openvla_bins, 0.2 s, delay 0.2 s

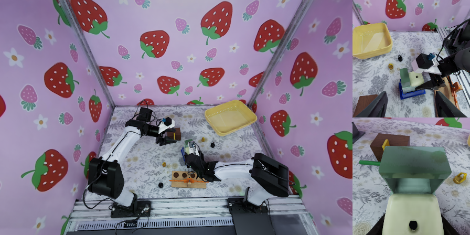R 87 216 891, -22 -29 93, 96 -21 16, 55. L -14 96 778, 91 25 34, 3 76 -64, 65. Camera 911, 0 -64 -77

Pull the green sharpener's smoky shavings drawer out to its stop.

128 128 128 128 128 128 128 128 128 128 128 128 128 186
